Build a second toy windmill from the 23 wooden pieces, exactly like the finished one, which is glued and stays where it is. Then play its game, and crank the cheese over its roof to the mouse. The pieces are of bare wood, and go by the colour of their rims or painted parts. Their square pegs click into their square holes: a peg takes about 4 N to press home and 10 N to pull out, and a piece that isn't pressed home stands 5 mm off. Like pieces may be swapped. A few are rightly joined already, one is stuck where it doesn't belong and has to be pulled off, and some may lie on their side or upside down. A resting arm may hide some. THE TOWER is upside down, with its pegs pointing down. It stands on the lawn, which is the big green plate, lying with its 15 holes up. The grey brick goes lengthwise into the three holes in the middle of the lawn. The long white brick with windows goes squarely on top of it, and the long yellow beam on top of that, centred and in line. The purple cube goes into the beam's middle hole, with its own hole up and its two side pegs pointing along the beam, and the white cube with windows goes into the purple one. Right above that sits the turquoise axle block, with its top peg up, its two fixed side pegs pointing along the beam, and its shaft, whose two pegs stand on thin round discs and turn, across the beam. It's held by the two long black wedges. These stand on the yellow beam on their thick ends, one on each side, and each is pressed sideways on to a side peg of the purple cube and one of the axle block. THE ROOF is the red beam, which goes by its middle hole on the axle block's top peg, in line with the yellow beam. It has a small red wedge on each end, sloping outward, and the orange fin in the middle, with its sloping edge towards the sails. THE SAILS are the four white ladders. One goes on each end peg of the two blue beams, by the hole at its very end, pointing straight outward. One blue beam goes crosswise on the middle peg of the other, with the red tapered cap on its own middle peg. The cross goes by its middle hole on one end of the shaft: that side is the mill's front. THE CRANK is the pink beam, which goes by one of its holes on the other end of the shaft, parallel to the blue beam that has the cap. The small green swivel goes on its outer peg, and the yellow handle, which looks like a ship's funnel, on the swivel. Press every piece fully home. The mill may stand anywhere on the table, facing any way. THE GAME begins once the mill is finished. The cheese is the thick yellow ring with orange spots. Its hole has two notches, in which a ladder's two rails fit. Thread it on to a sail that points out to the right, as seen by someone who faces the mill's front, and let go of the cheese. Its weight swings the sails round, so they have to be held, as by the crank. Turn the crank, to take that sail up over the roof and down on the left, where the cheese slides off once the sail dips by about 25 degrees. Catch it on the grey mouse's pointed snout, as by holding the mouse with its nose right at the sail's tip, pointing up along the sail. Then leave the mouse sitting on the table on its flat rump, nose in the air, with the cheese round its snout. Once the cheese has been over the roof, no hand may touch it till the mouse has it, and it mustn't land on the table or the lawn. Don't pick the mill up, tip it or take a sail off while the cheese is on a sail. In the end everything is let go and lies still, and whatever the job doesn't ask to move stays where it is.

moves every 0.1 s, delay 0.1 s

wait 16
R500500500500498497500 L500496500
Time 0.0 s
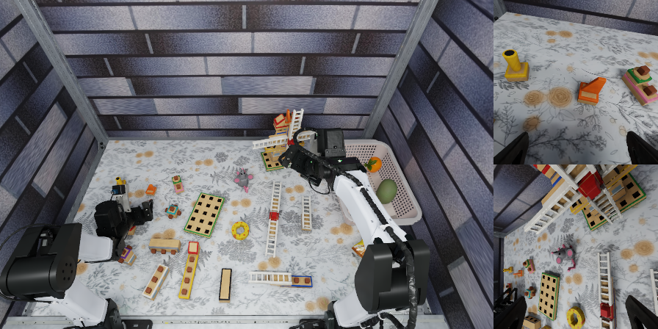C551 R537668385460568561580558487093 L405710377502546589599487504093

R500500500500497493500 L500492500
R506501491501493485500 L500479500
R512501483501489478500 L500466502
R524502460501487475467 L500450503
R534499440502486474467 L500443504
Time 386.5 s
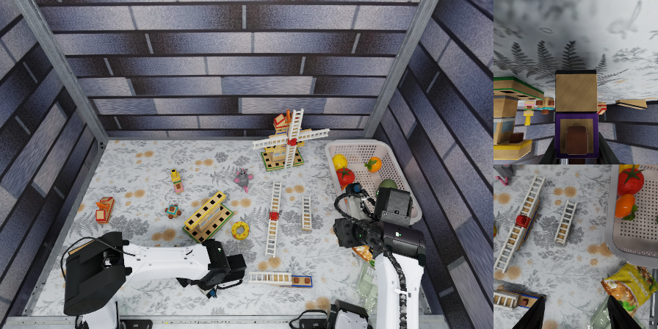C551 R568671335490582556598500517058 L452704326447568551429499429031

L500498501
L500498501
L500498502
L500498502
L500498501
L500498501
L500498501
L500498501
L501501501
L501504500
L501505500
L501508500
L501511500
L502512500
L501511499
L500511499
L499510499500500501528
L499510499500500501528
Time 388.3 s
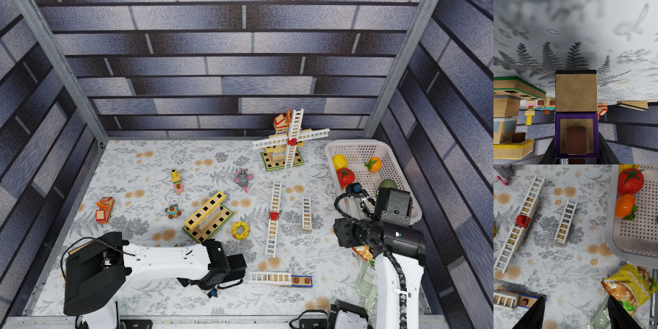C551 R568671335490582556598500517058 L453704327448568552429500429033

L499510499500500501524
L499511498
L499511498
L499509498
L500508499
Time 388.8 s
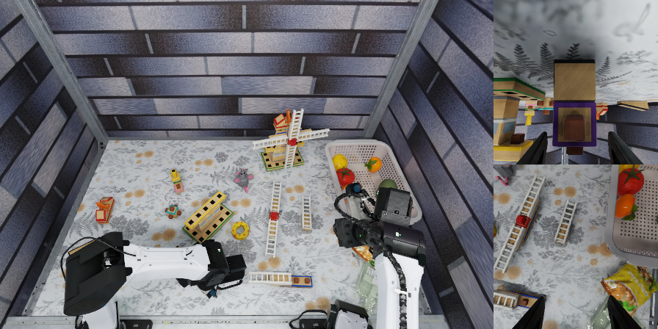C551 R568671335490582556598500517058 L452705327448568552429500429057

L500508499
L500508498
L500508498
L500508498
L500508498
L500508498
L500507499
L500504499
hold
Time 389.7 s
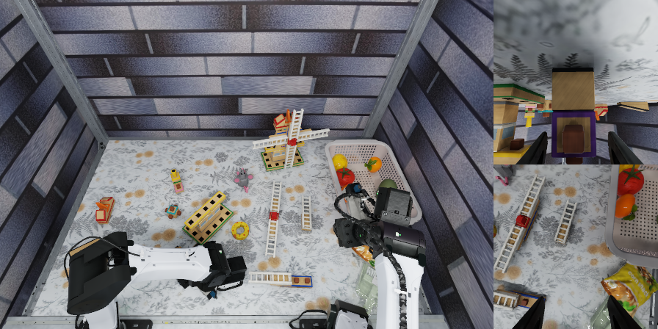C551 R568671335490582556598500517058 L453706327448567552429499430057

hold
hold
L503497496
L506494493
L512484487
L518474482
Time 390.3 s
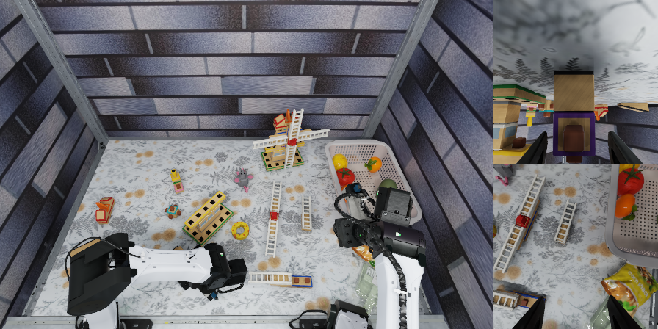C551 R568671335490582556598500517058 L454706325448567553428500430057

L512468487502491488500
L500466494504482477500
L484464505506474467508
L479459514508470459508
L477466519509469456505
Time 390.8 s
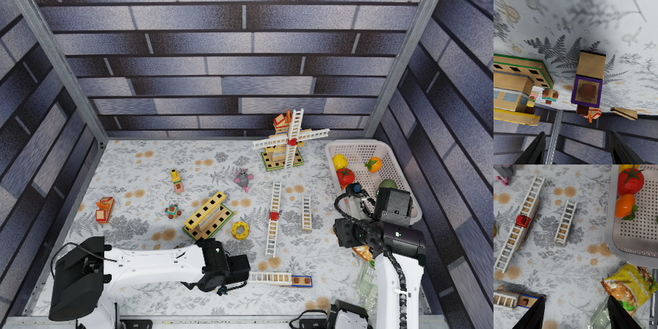C551 R568671335490582556598500517058 L456693325460576550446525419065

L480475521510470455500
L484486524510471454500
L487490527511472452500
L491495530513472451500
L494497533515473449500
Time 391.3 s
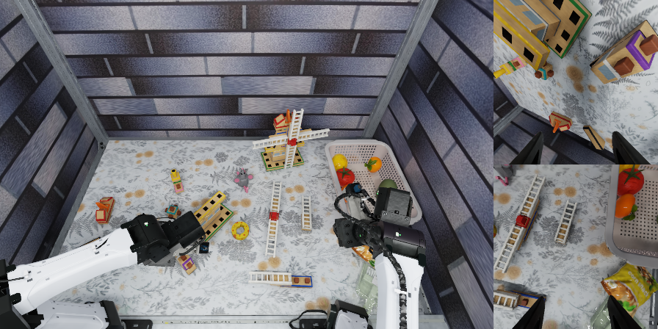C551 R568671335490582556598500517058 L441687333481585549503550414065

L498502535516474448500
L500504536517474448500
L505506537519476449500
L508506537520478451500
L510505537521480454500
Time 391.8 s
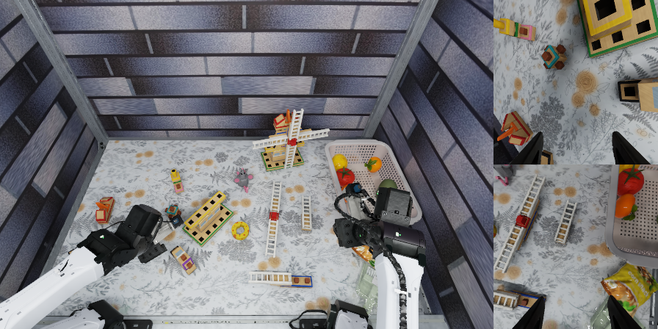C551 R568671335490582556598500517058 L431698340503582557561544434065

L510502537522482457500
L511496537522483459500
L510491536523483461500
L511485535523484464500
L510482534522485467500
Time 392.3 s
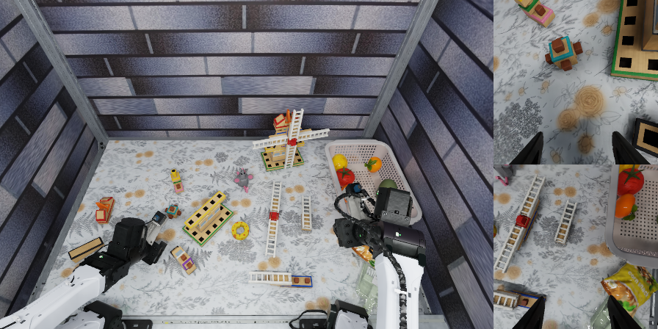C551 R568671335490582556598500517058 L429711345515572568589520459065

L510477532521488471500
L510473532520489475500
L511472531518494482500
L511473531516497487500
L510475527514499491500
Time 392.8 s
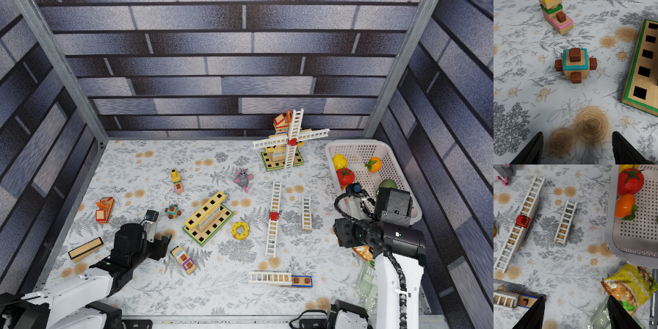C551 R568671335490582556598500517058 L430714351518562576597504474065

L509475523513500493500
L508472520513501494500
L507472518513501495500
L506474516512501495500
L506476515511501495500
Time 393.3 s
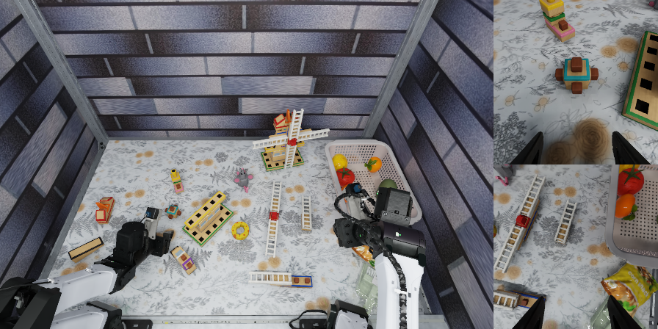C551 R568671335490582556598500517058 L431713353519559578597502475065

L505477514510501496500
L506478513509502496500
L506478512509502496500
L506478513509502496500
L505478513509502497500
L505478513509502497500
L505478513509502497500
L505478513509501497500
L505478513509501497500
L505479512509501497500
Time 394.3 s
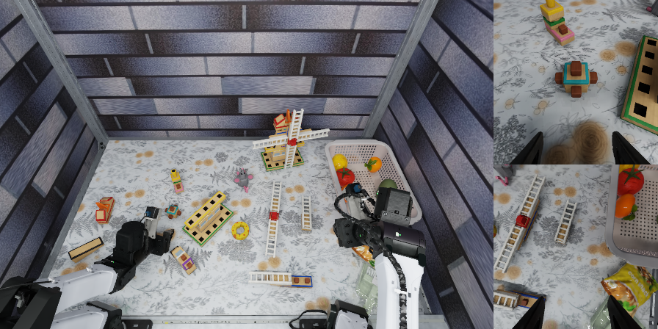C551 R568671335490582556598500517058 L431713354519558579597501475065

L505479512509501497500
L505480512509501497500
L504481511508501497500
L504482511508501497500
L504482510507501497500
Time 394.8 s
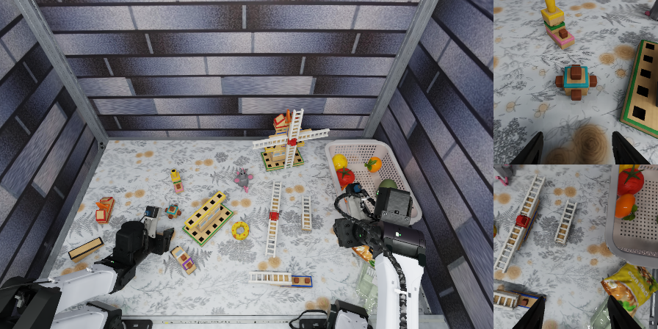C551 R568671335490582556598500517058 L431712354520557580597501475065

L504483510507501497500
L504483509507501497500
L504483510507501497500
L504483510507501498500
L504483510507501498500
L504483510507501497500
L504483510507501497500
L504483510507501498500
L504483510507501498500
L504487516508501497500
L505490522509500497500
L507493528509500497500
L508488531510500496500
L509481534512500496500
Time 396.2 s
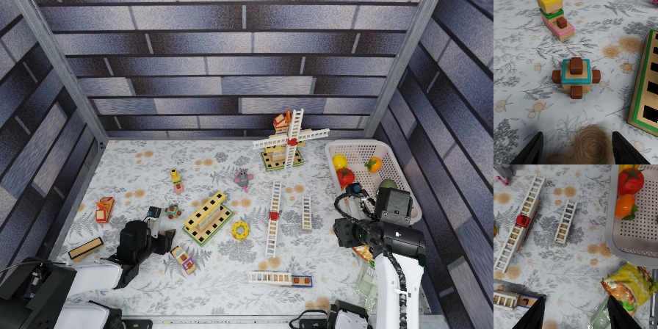C551 R568671335490582556598500517058 L432718357519560578597501475065

L508476529513500496500
L507479525511501496500
L506482522510500496500
L505485521509500497500
L506485521508501497500
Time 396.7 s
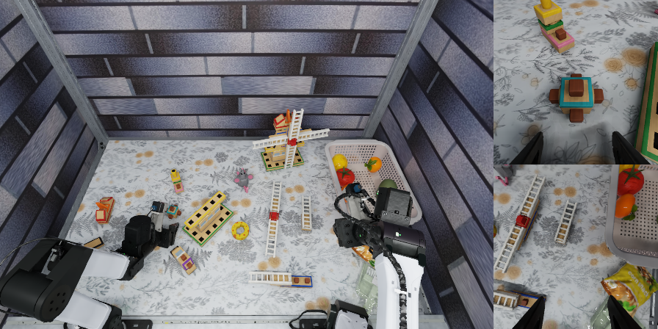C551 R568671335490582556598500517058 L433718362520557580597501475065

L506485521508501497500
L506485521509501497500
L505485518508501497500
L504485514508501497500
L504483513508501497500
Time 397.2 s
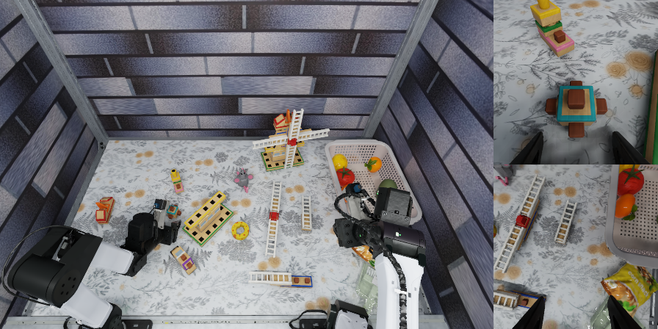C551 R568671335490582556598500517058 L434718365520556580597501476065

L504484512507501498500
L503484511507501498500
L503485511507501498500
L503485511507501498500
L503485511507501498500
L503485511506501498500
L503485511506501498500
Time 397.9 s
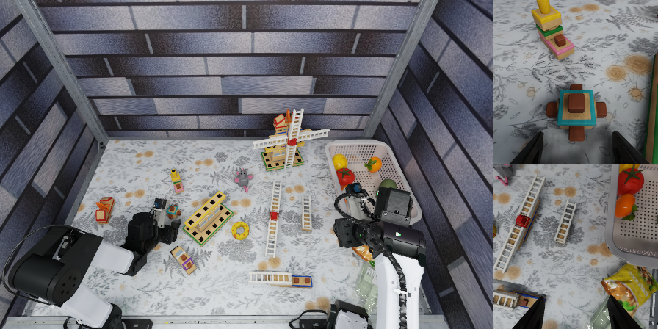C551 R568671335490582556598500517058 L434718366520555581597500476065

L503487509506501498500
L503489507505501498500
L502490506504501499500
L502491506504501499500
L502491506504500499500
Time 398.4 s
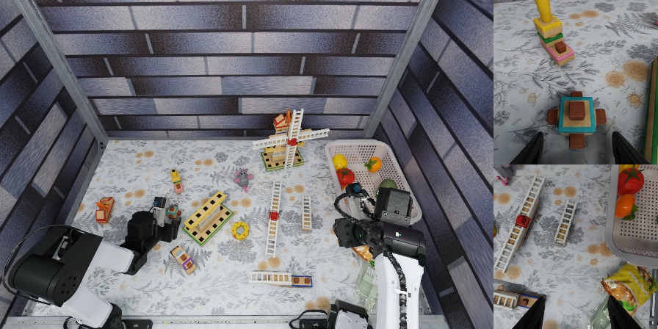C551 R568671335490582556598500517058 L435716367521553582597500475065

L502491506504500499500
L502491506504500499500
L502491506504500499500
L502491506504500499500
L502492505503500499500
L501494504
L500496502
L500497501
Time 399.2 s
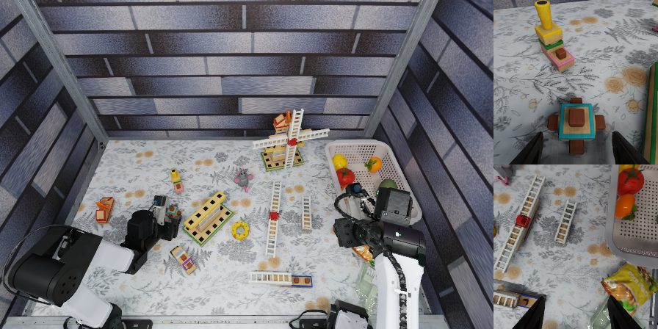C551 R568671335490582556598500517058 L435715368521551583597500475065

L501497501
L501497501
L500497501
L500498501
L500497501
L500497501
L500498501
L500497501
L501498501
L500498501501500500460
L500498501501500500460
L500498501501500500460
L500499500500500500470
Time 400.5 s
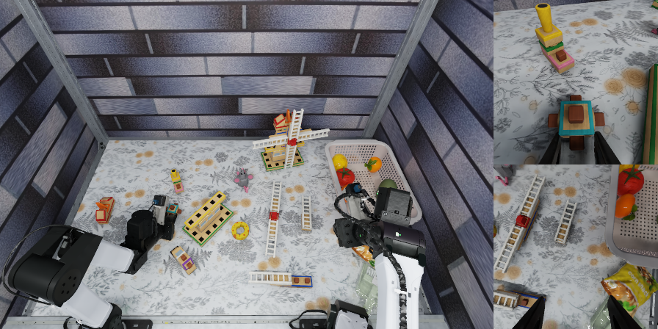C551 R568671335490582556598500517058 L435715368521551584597500475030

L500499500500500500471
L500499500500500500471
L500496500
L500492500
L500481500
L500471500
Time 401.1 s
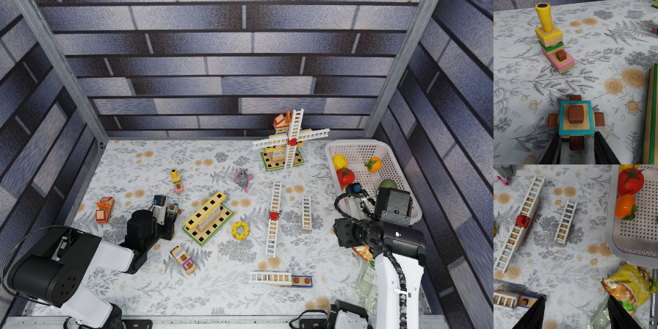C551 R568671335490582556598500517058 L435713368521551584597500475030

L500471498496500499490
L500480494490500498490
L499496488481500498490
L500506483475500496490
L499512479471499495490
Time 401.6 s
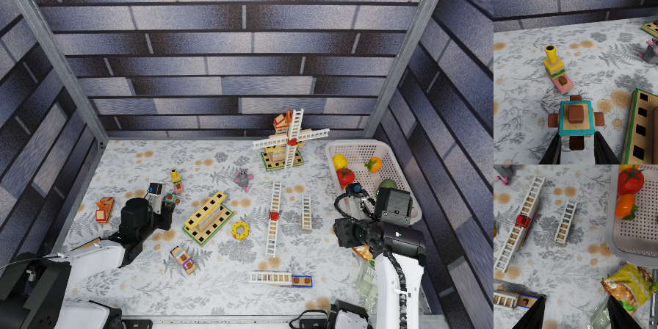C551 R568671335490582556598500517058 L436700370523553582597496476030

L500513475468498494490
L501513471466497493490
L501511468464496492490
L501511465462494491490
L501512462459492491490
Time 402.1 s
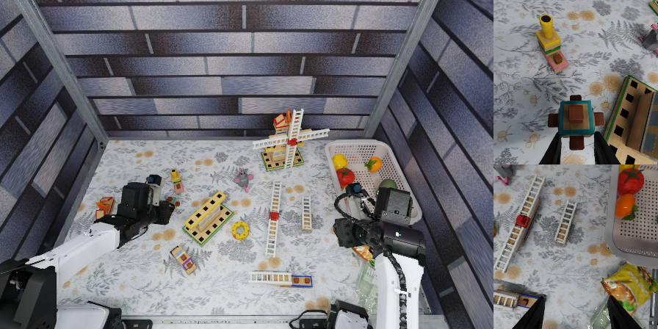C551 R568671335490582556598500517058 L437699366525574562597481483030

L502515457455490490490
L502514453452489490490
L502511449449486489490
L503508446447484489490
L504505443444481490490
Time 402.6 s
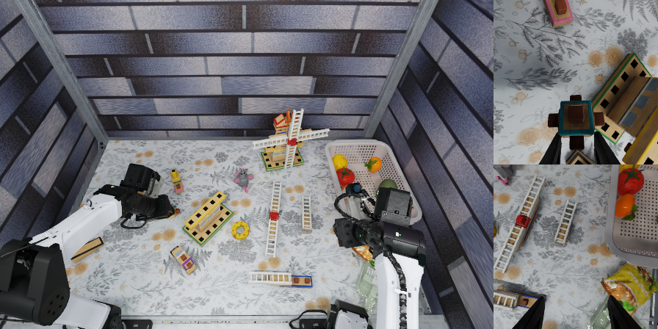C551 R568671335490582556598500517058 L438700359530592525594467509030

L504502442441478490490
L504499443441477492490
L504496445442476493490
L504493449447478495490
L504490454452480496490
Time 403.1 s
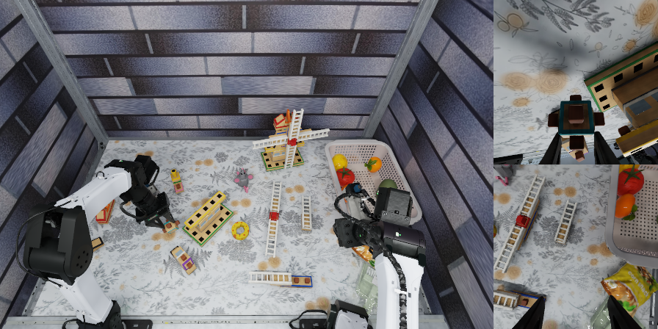C551 R568671335490582556598500517058 L439702349538590479583476550030

L504488461459483497490
L504487467464485497490
L503487471471488498490
L502488475476491498490
L502488477481494499490
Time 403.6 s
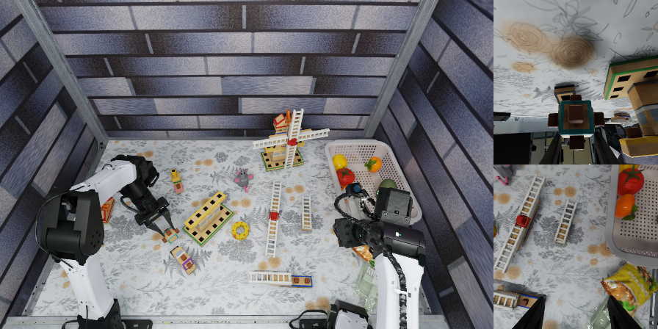C551 R568671335490582556598500517058 L440702344545580460574492567030

L502489480485496499490
L502489480486497499490
L501490481487497499490
L501490481487497499490
L501490481487497499490
L501490481487498500490
L501490481487498500490
L501491482488498500490
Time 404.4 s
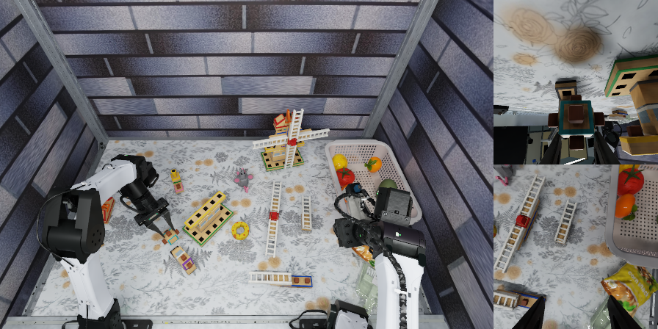C551 R568671335490582556598500517058 L440701344546579459573493568030

L500491482488498500490
L500491481488498500490
L501491481488498499490
L501491481488498499490
L501491481488498500490
L501491481488498500490
L500491481488498500490
L500491482488498499490
L501491481488498499490
L501491481488498499490
L501491481488498499490
L501491481488498499490
L501491481488498499490
L500492482488498500490
L499493485490499500490
L499495488492499501490
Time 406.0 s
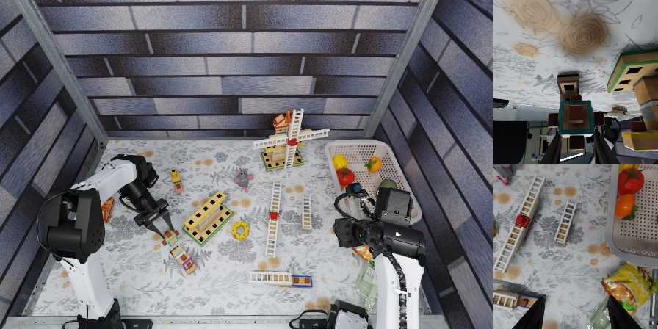C551 R568671335490582556598500517058 L440700342547576456572496569030

L499496490493499501490
L499497491494499500490
L499497492494499500490
L499497492495500500490
L499497492495500501490
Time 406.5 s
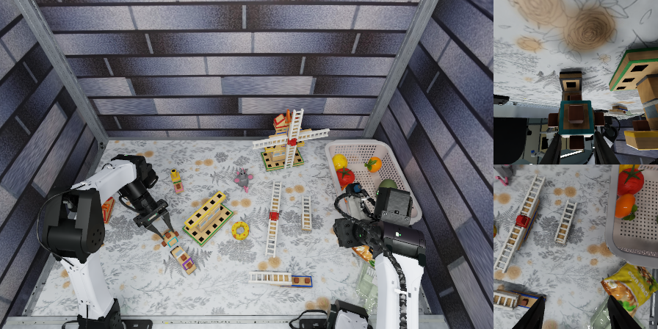C551 R568671335490582556598500517058 L440700341547576455572497570030

L499497492495500501490
L499497492495500501490
L499497492495500501490
L499497492495500501490
L499498493495500501490
L499499495497500500490
L500499497
L500499498
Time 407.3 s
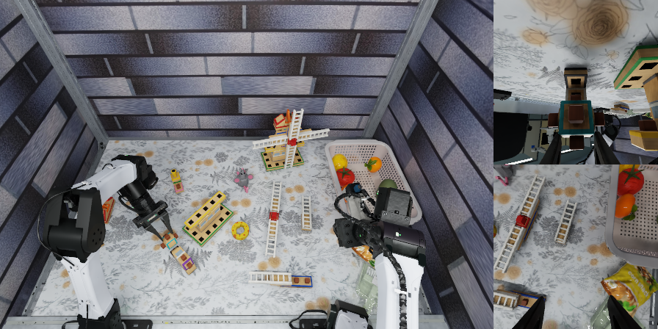C551 R568671335490582556598500517058 L440699340547574452572500570030

hold
L501501498499499499490
L502502498499499497490
L503506497500499497490
L503509496
L504511496
L504511499503500499490
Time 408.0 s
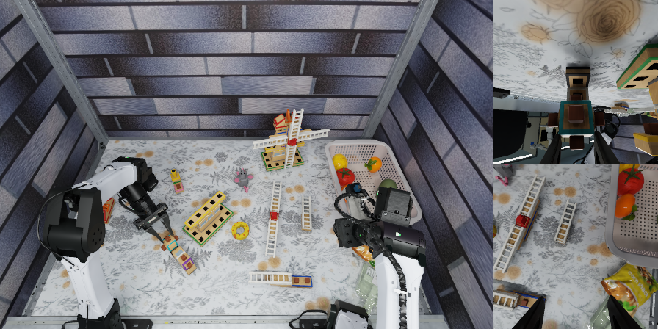C551 R568671335490582556598500517058 L441701338549572451571501571030

L505511500504500499490
L504511501504500499490
L505509502505500499490
L504506502504500499490
L504503502504500499490
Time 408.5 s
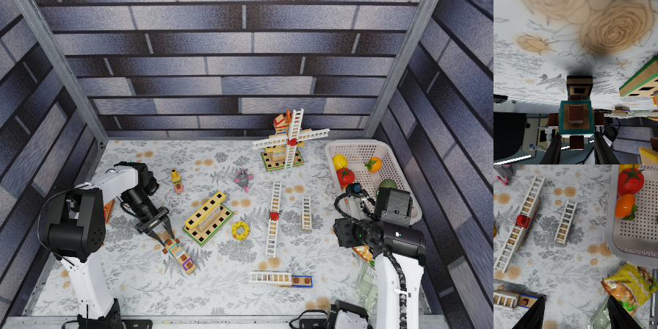C551 R568671335490582556598500517058 L441704337549572452570500571030

L503501502504500499490
L503501501503500499490
L503500501503500499490
L503500501503501499490
L503500501503501499490
L502500501503501499490
L502500501503501499490
L502500501503501499490
L502500501503501499490
L502500501503501499490
L502500501503501499490
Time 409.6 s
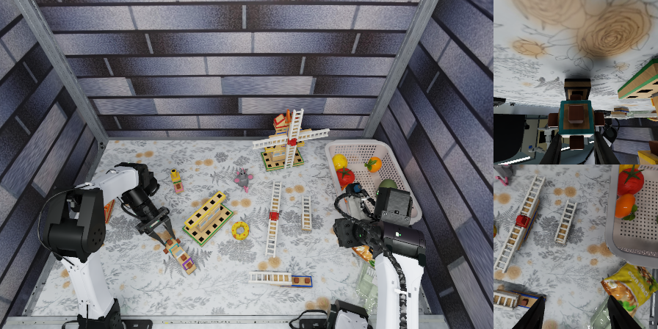C551 R568671335490582556598500517058 L441705338549573452570499571030

L502499500
L501498501
L501497501
L501497501
L501497501
L501497501
L501497501
L501497501
L500498500
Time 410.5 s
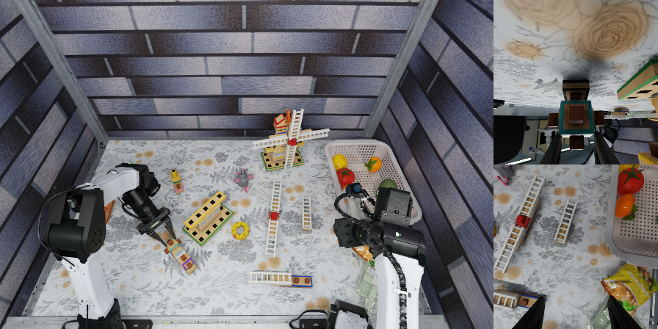C551 R568671335490582556598500517058 L442705338550573453570498571030

hold
hold
hold
L501501499
L502501500498501499490
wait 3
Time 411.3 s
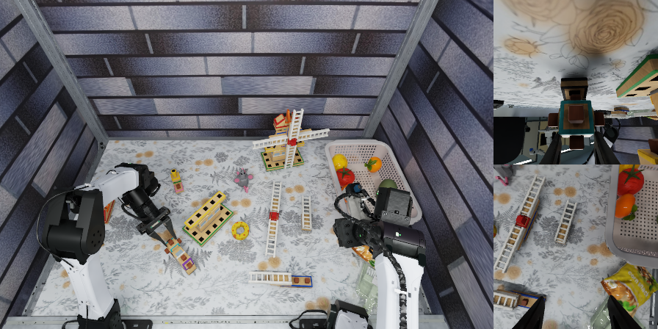C551 R568671335490582556598500517058 L442705338550573454571497571030

hold
L501502500
L500504499497500500490
L500505497496500501490
L499505497496500501490
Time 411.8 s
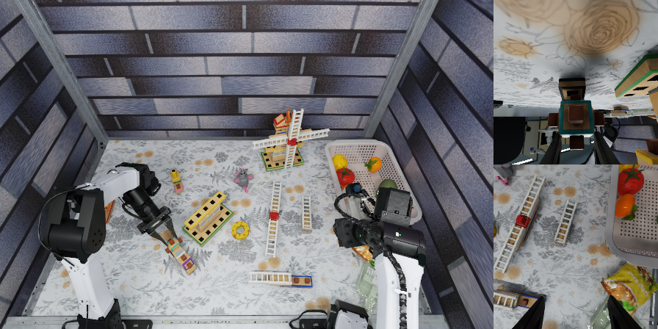C551 R568671335490582556598500517058 L443705338550573453571497570030

L499505497496500501490
L499505498496500501490
L499504498497500501490
L499503498
L499503498
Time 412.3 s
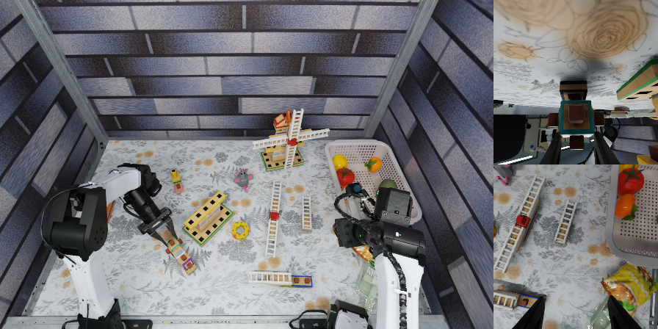C551 R568671335490582556598500517058 L443706338550572452571498570030

L499503498
L499503498
L499503498
L499503498
L499503498
L499503499
L499503499
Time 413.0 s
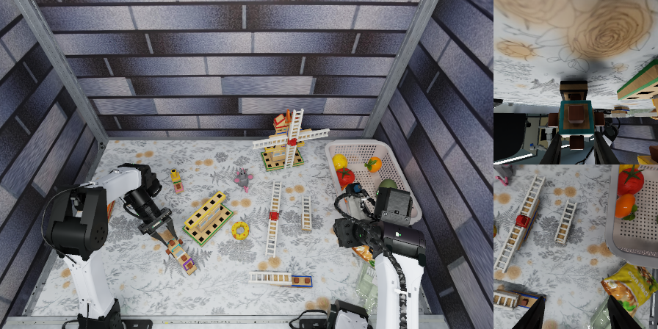C551 R568671335490582556598500517058 L443706337550571451571499571030

L499503499
L498503499
L499503499
L498503498
L497503497
L497503496
L496503496
L497503495
L497504495
L497504496
L497505498
L497504499
L498503500
L498502500
